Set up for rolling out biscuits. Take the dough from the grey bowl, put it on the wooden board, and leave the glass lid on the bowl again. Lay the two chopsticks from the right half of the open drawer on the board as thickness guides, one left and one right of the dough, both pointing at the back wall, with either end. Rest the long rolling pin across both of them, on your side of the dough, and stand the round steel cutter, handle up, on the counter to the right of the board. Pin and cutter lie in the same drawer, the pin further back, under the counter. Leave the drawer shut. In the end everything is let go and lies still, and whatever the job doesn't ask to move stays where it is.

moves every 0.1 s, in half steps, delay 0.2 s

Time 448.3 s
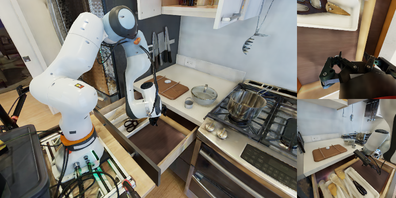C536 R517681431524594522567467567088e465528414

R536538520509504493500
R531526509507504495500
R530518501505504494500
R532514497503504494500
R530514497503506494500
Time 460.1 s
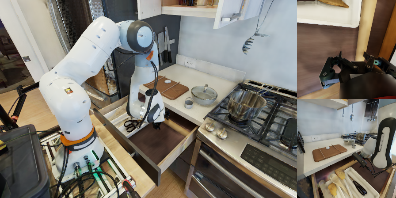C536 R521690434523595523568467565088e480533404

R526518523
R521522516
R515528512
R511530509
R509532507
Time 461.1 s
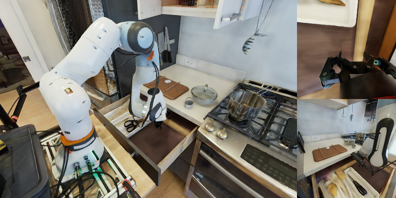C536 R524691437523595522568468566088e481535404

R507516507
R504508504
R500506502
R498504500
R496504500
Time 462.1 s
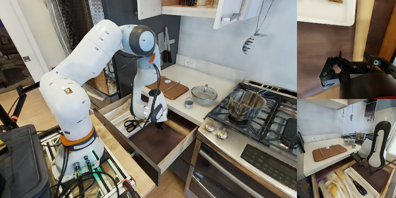C536 R526694438524594523568467565088e482537405

R455506467496506504500
R453506465494506503500
R455506465494506503500
R459508466492506503500
R461508466492506503500
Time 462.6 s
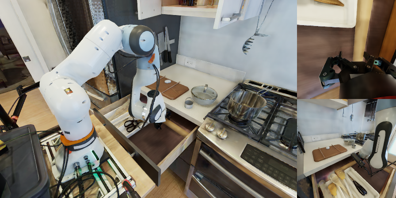C536 R523693437524594524570466563088e482537405

R463508464492506503500
R467508467490504503500
R469508467490504503500
R471508467490504503500
R471508467490502503500
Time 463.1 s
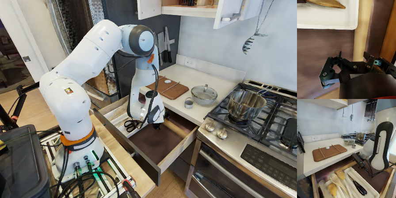C536 R522693437524594525571466562088e481537406

R471508467490502503500
R471508467490502503500
R471508467490502503500
R471508467490502503500
R482496480490502503500
R491484493490502503500
R493474513492502499491
R496464536494502497491
R495462548496502496486
R493468552499504494494
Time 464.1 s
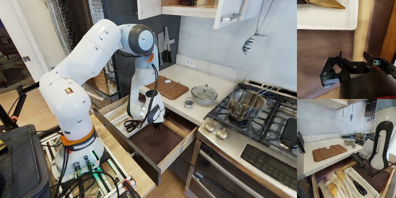C536 R522693438524594524571466562083e480537406

R498474540499504494492
R503480526499504494500
R509486513499504494495
R512492503499504494500
R512496499498504496500
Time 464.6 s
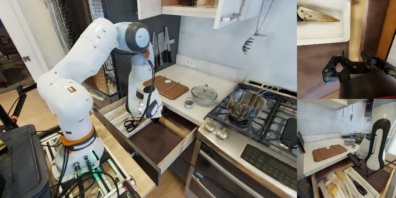C536 R519691446525593525570464561069e476536410

R512498499498504496500
R514500499498504496500
R514498501499502494500
R514498501499502494500
R514498501499502494500
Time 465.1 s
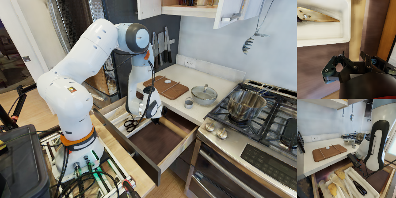C536 R519692446525594525571465561068e476537411

R514496501499502494500
R514496501499502494500
R514494501499504494500
R514490501499504494500
R512488503499502494500e494494503
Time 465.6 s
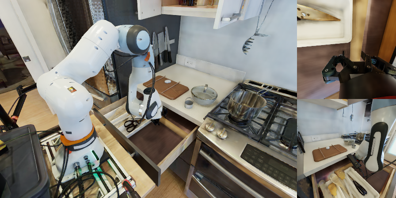C536 R519694446525594525571465562068e476538411

R512486503499502494500e494492503
R510486503
R506488503
R504488500
R502488500
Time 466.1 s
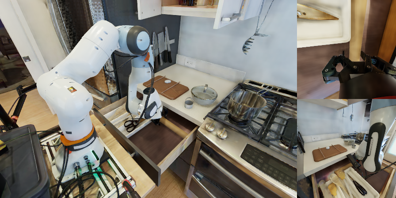C536 R520694446526593524571464560068e476539412

R500490500
R498492500
R496494498
R496496496
R494498495
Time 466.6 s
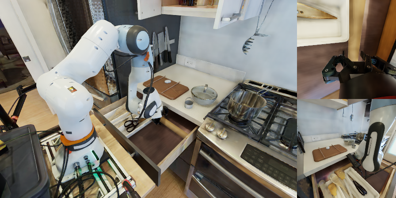C536 R521693447528593524570463561068e475538412

R494498495
R496498496
hold
hold
hold
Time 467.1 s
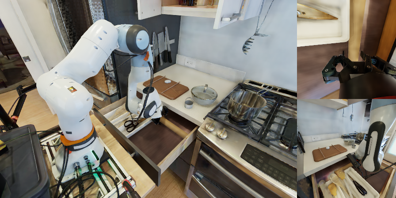C536 R521693446528593524570464561068e475538412

hold
hold
R502502500500500500460
R500502500500500500460
R500502500500500500460
R502502500500500500460
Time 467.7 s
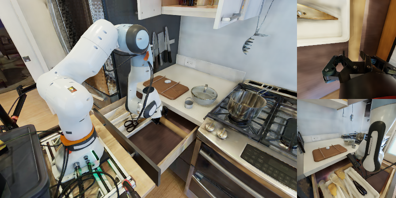C536 R521693446527593524570464561060e475537412

R498504498500500502460
R498506498500500502460
R498502498500510502460
R498500498500520502460
R498496498500532502490
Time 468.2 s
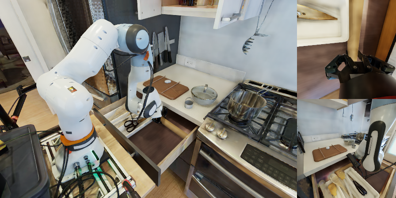C536 R521692447528593524571463561044e475537412

R496492500500542502490
R492480503500536502490
R491468505500528500490
R496446502500516500490
R502422500500510500490
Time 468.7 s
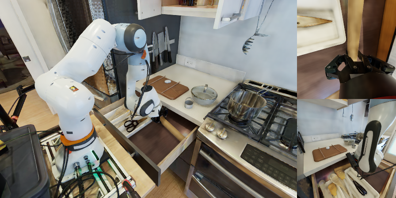C536 R520692446531593519580464547044e471535414

R506404499500506500490
R506396497
R498402496500492498490
R491414493500478498490
R485416490500468500490
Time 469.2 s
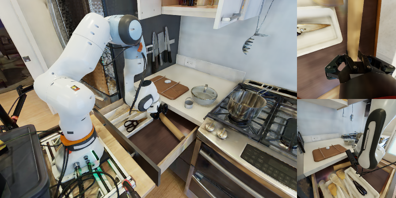C536 R520681446531593518582464545044e467527412

R485412488500462500490
R489380491500470500490
R488350497500476502490
R483316510500482502490
R478294518500484502490
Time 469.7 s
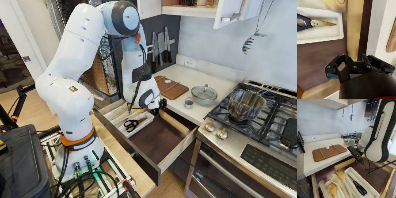C536 R518669444528594522572465559044e464514401

R480292542500486502490
R484300561500488500490
R498340598500490498490
R510378628500492498490
R525424659
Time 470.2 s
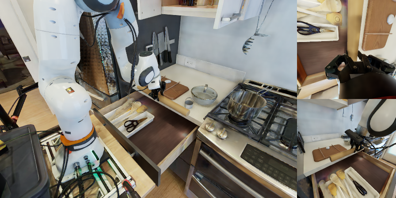C536 R515640451523594524569467565044e453497385

R534460684e514538578
R543482699e528558603
R548498706
R550516690500506498490
R551530672500508496490
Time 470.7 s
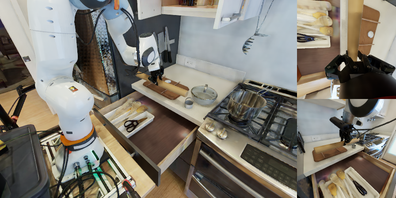C536 R515627480522594525565467568044e449497389

R548548627500508496490
R543560593500506496490
R538554560500506496490
R534542542502506496490
R531516535503506494490
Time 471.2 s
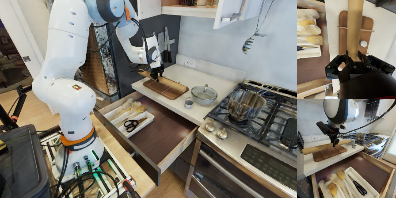C536 R518637499521595523566469568044e454508403

R527496533505506492490
R523486532507504493490
R521482532507504493490
R521484530507504493490
R519484528505504494490
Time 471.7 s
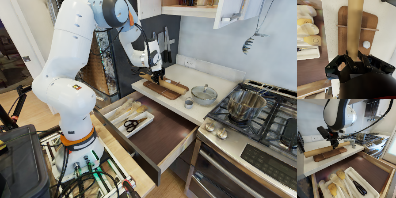C536 R519641499521595522567470568044e456512406

R518488526505504494490
R512494517
R507500509
R504504502
R502502498
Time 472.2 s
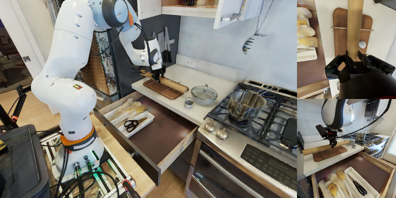C536 R521638503523594524567466566044e455512407

hold
hold
hold
hold
hold
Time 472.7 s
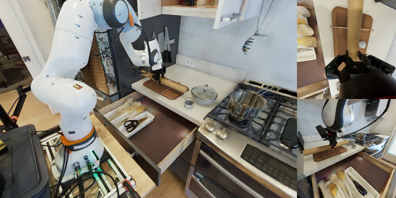C536 R522639503524594524567466566044e455513408

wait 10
R496514496
R497528494
R495538491
R497544492
R499542494
R500538496
